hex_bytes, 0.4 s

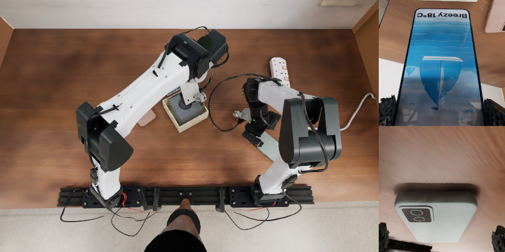R 288 769 237, 35 88 -31, 69 -2 72, 90. L -41 579 387, -32 80 51, -85 -1 -52, 76. Camera 806, 1 94 34, 100 -1 0

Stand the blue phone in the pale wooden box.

8538058887FC8068010007FE80A8018008008009CE
